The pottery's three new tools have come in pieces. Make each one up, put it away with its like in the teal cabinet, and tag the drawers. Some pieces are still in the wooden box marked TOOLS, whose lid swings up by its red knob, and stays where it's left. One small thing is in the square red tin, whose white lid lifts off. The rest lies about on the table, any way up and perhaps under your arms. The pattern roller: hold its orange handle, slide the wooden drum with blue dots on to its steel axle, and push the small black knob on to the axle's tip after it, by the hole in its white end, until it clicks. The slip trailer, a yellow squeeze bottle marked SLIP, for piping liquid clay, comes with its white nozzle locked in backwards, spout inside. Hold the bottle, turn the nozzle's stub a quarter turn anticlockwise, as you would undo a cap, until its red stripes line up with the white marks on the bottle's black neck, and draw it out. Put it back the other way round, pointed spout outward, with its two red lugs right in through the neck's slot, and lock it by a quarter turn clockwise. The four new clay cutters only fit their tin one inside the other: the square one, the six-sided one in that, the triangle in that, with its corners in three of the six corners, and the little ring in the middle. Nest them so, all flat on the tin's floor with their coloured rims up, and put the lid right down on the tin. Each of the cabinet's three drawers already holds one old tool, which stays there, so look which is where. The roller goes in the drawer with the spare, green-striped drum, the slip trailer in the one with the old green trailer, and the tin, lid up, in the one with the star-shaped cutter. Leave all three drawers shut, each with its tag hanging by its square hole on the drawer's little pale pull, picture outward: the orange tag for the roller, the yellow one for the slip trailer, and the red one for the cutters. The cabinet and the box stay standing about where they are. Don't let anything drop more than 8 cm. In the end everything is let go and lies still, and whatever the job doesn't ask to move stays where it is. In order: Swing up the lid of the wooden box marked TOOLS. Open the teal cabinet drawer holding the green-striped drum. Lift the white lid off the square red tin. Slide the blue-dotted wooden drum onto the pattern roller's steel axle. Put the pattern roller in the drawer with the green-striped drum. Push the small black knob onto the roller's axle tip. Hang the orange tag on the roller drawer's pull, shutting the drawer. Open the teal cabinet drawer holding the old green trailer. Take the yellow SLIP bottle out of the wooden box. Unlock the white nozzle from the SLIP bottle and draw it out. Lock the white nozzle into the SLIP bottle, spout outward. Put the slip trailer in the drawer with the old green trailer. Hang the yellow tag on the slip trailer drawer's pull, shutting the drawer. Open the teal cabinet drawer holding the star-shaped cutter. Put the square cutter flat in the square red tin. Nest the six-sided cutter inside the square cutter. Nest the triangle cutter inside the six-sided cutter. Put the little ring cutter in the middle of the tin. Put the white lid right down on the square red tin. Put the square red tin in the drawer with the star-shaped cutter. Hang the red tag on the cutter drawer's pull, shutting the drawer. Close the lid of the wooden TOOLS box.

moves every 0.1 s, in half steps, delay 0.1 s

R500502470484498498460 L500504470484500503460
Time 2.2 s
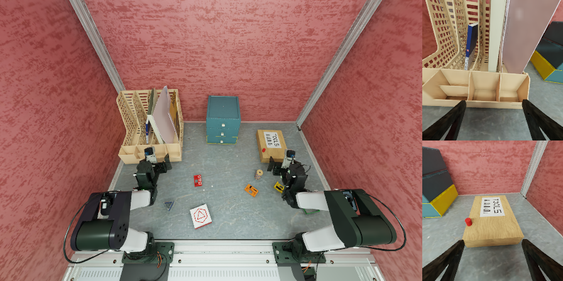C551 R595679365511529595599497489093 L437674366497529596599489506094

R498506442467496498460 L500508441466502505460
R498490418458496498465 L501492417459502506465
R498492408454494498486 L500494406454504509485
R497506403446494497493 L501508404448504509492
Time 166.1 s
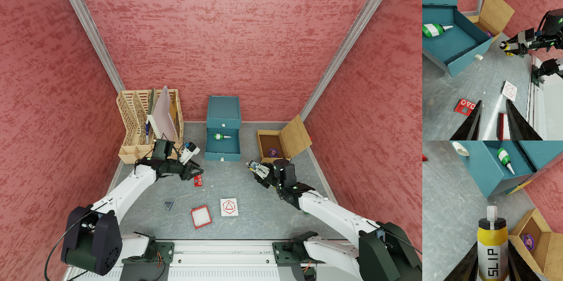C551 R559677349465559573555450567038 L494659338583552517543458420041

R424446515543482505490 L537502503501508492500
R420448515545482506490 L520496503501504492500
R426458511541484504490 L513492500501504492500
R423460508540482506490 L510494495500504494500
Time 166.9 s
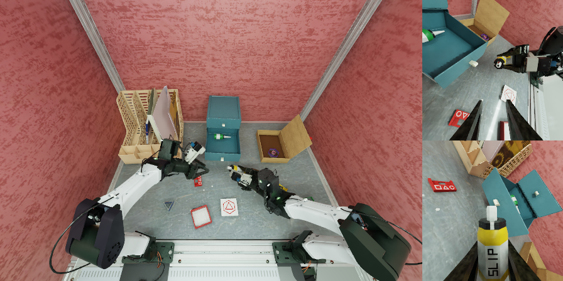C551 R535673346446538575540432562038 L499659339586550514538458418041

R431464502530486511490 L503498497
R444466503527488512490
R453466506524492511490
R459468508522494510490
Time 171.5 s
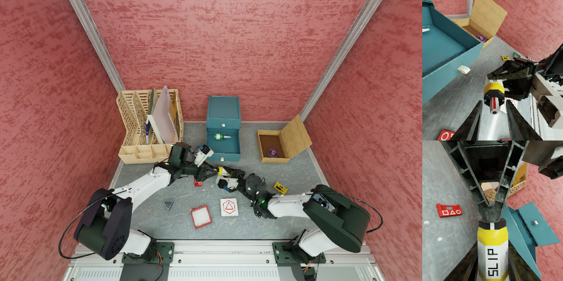C551 R517671344434520572535423554038 L508664339588546514536456417041

L500498500500500500460
L500498500500500500460
L500498500500500500482
L500498500500502500488
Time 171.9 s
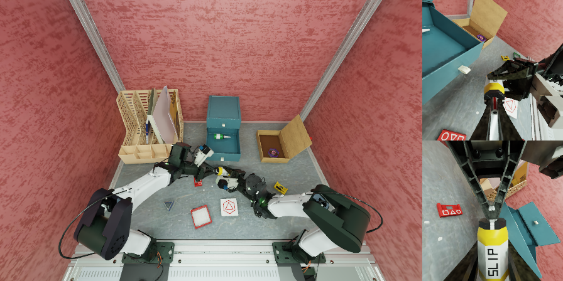C551 R517672344434521572535423554038 L508664339588546514536457417012

L500498500500502500488
L500496500500502500488
hold
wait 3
L500498500466482494490
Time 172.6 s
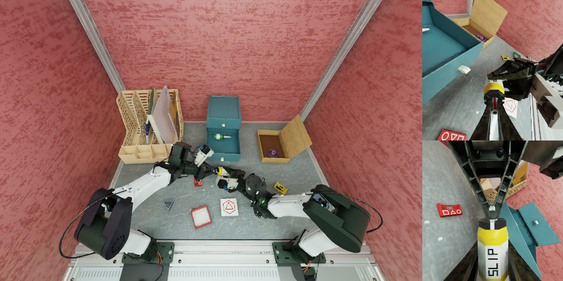C551 R517672344434521572535423554038 L508664339587547513536456417012

L501498498430464487490
L501498498400448483490
L501498498386440480490
L500498500378436479490
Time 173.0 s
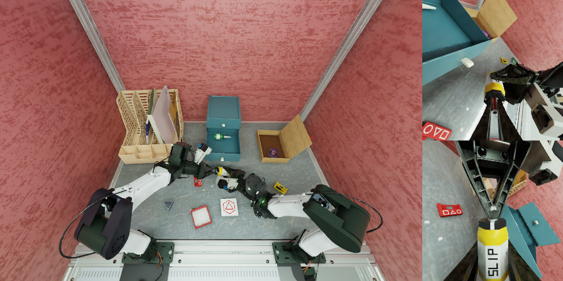C551 R517672344434521572535423554038 L508664339587547513545434440012

L501498498374434477490
L501498498372432479490
L501498498372432479490
L493496495406452485490
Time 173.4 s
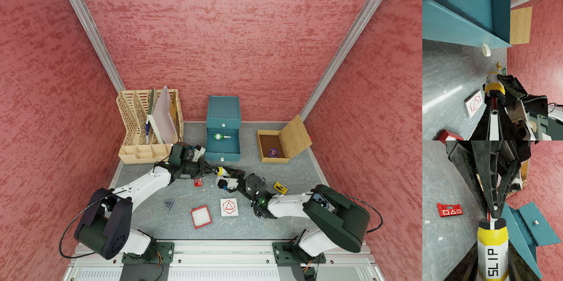C551 R517672344434521572535423554038 L508664339587546514547412502012

L488494491438470490490
L484490492464484493490
L482486491479490494490
L484486492477488494490
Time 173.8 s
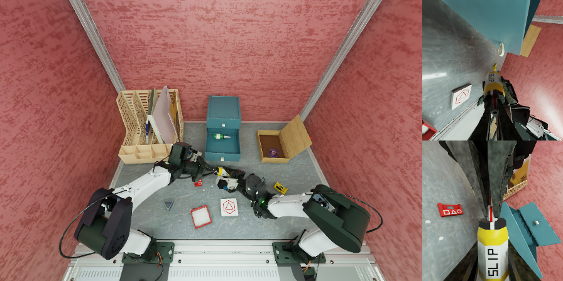C551 R517672344434521572534423554038 L508665339587547513541415532012

L486486493470486493490
R504502501 L486490493465482491490
R504502499 L488490493462482493490
R503502499 L488490493460480492490
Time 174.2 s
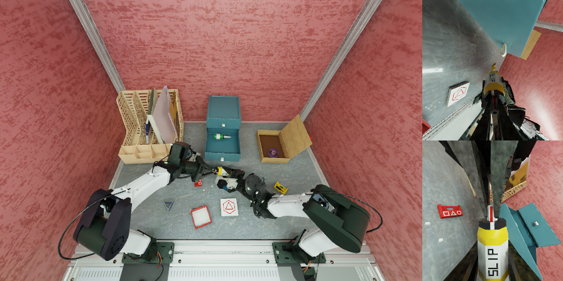C551 R516671344433521572535423554038 L507664339587547514538417542012

R503502499 L488490493460480492490
R503502499 L489490494462480493490
R504502499 L489490494465480491490
R504502499 L489490494465480491490
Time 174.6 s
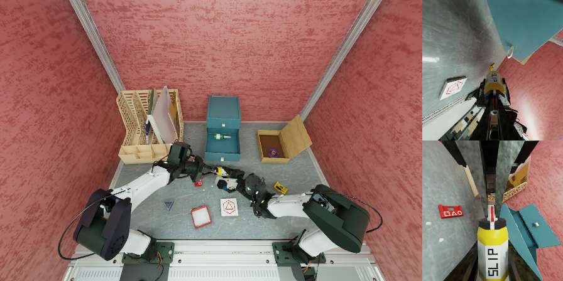C551 R516671344433521571534423554038 L507664339587547513532424557012

R504502499 L491490495460478492490
R504502499 L491490495465480491490
R504502499 L491490497470484493490
R504502501 L491490497481488495490
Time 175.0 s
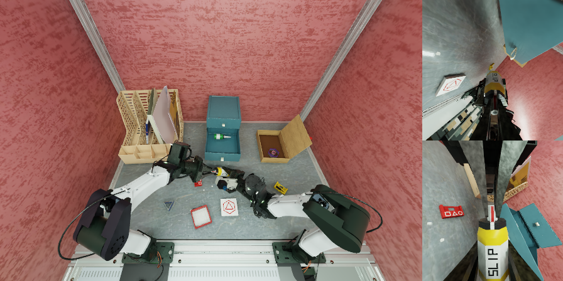C551 R516672344433521571534424555038 L507664339587547513529428563012

L491488497487492495490
R504500501 L491488497493494495490
L491488497499498497490
L491490497503500497490
L490490498509502499490
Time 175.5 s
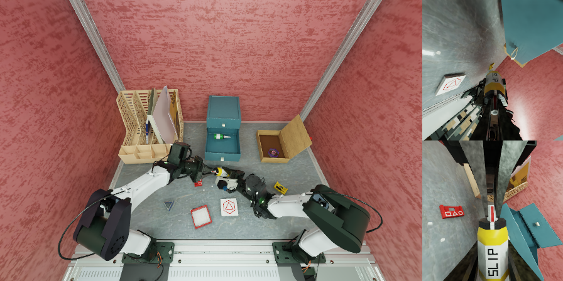C551 R516672344433521571534424555038 L507664338587547513529429564013

L490490498513504500490
L490490498515506499490
L484488496513504500490
L479486494507502498490
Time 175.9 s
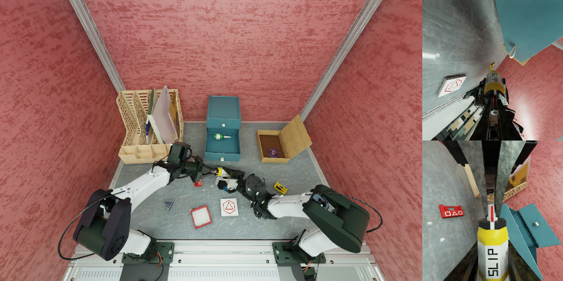C551 R516671344433520571534423554038 L507664338588547512531426559013

L479486494
L476484496
R501504503 L472482496
R503504503 L472482496
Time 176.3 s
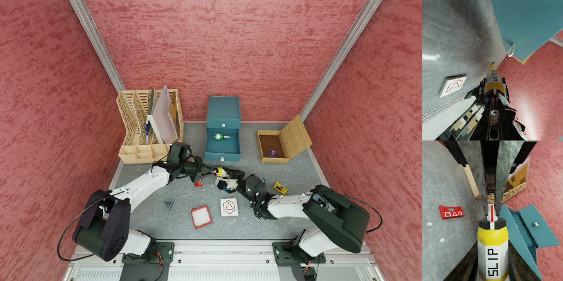C551 R516671343433519571534423554038 L507664338588546512532425557013

R504504506 L473484499
R506506507 L477486500
R508508507 L478486501
R508508507 L478488503
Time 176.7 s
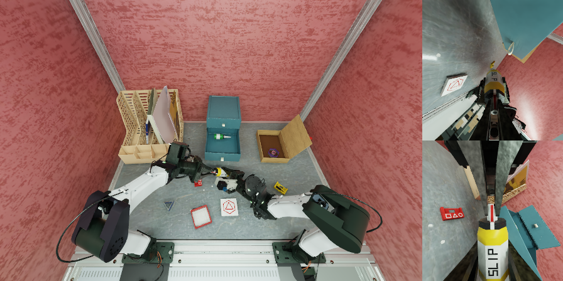C551 R515671343432519571534423554038 L506663337588546511533424556013

R508508507 L478488503500494500490
R508508507496504499490 L478488503500494500490
R508508507496504499490 L478488503500494500490
R508508507496504499490 L478488503500494500490
R508508507496504499490 L478488503500494500490
R508508507496504499490 L478488503500494500490
R508508507496504499490 L478488503500494500490
R508508507496504499490 L478488503500494500490
R508510507494504498490 L483490505500492500490
R508508507496504499490 L486490508500492500490
R508508507496504499490 L491494507500492500490
R508510507496504499490 L496498505500494500490
R508510507496504499490 L494498504506498500490
R508508507 L494498504515500501490
R507508505 L494498504520504503490
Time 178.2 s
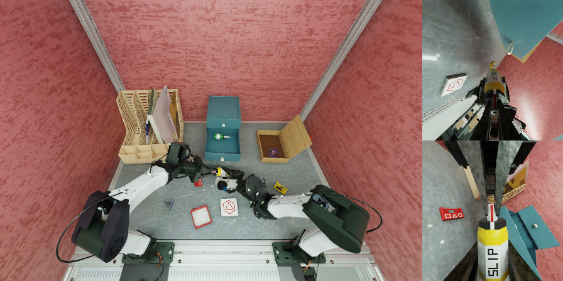C551 R515670343432519571535423554038 L506663338588546511533424556012

R507508505 L494498504526508503490
R505508504 L492498504530510505490
R505508504 L492498504533512503490
R505508504 L492498504528510504490
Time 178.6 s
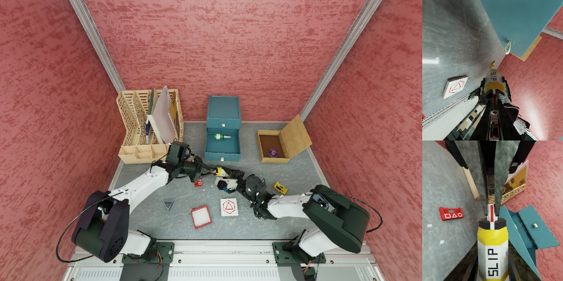C551 R516670343432519571535423554038 L506663338588546511535421550012

R505508504 L492498504526508503490
R505508504 L492498504516504502490
R505508504 L492498504510500502490
R505508504 L492498504504498499490
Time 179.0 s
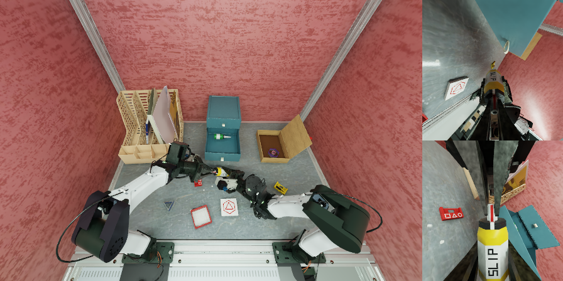C551 R516670343432519571535423554038 L506663338588546511536420547012

R505508504 L492498504500494500490
R505508504 L489496502
R506508502 L483494500
R506508502 L479492499
R506508502 L477488500
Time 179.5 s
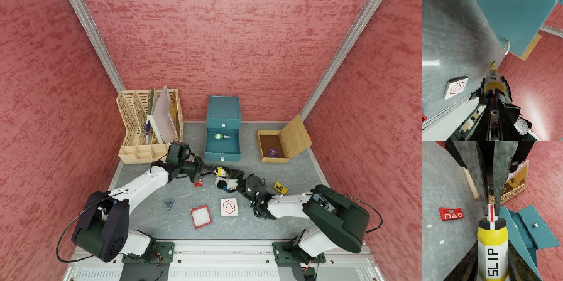C551 R516670343432519571535423554038 L506663338588546512536420548012

R506508502 L477488500
R506508502 L477488498
R506508502 L477490498
R506508502 L477490498
R506506502 L477490498
R506508502 L477488498
R506508502 L477488498
R506508502 L477488498
R506506502 L479488499
R508508503 L479490499
R508506503 L477488498
R508508503 L477488498
R508506503 L479488499
R508506503 L482490502
R508506503 L488492504
R508506503 L492494504
R508506503 L495498502
R508506503 L495498502496494499490
R508506503 L495498502490490498490
R506506500 L493498502484488496490
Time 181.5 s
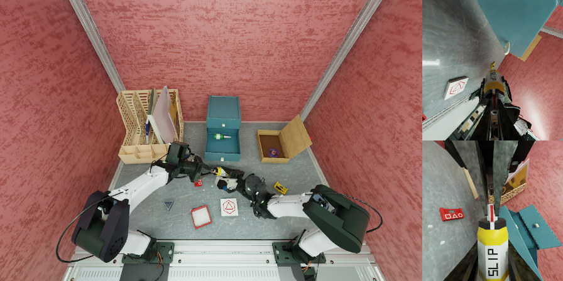C551 R515671343432519570535424555038 L506663338588546512535420549012

R506506500 L494498500478486496490
R504506499 L494498500476484496490
R487492489506494500490 L499498491472488494490
R475482482508488503490 L500496489472488494490
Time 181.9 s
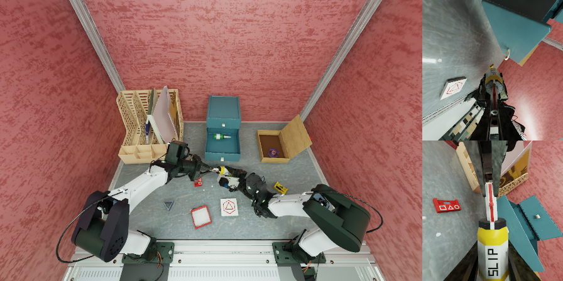C551 R520674346437524574537425555038 L505663340587547515531424557012

R475482482508488503490 L500496489471488492490
R480482486508488503490 L500496487471488492490
R480482486508488503490 L500496489471488492490
R481484487508488503490 L500496489471488492490
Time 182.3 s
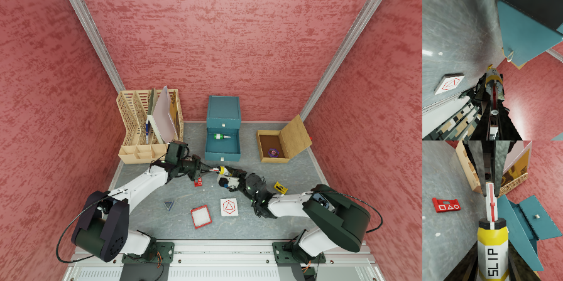C551 R520674346438523575537424554038 L505663340587547515526431567012

R483484489505490504490 L500498489473488492490
R488488491503492503490 L500498489472488494490
R488490493503492503490 L499498491472488494490
R488490493501492503490 L499498491479490494490
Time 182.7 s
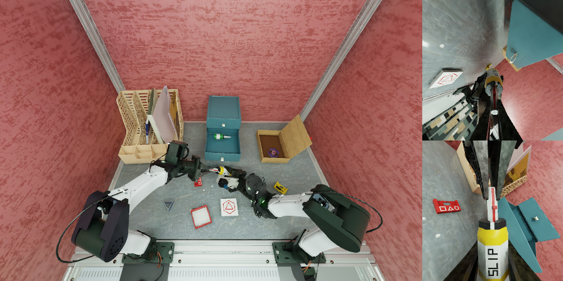C551 R519673345437522574536424554038 L505663340587547515520438576012

R488490493503494503490 L499498491484492496490
R489490494501494503490 L499498491492498497490
R489490494501494503490 L499498491503502499490
R489490494501494503490 L499498491509506499490
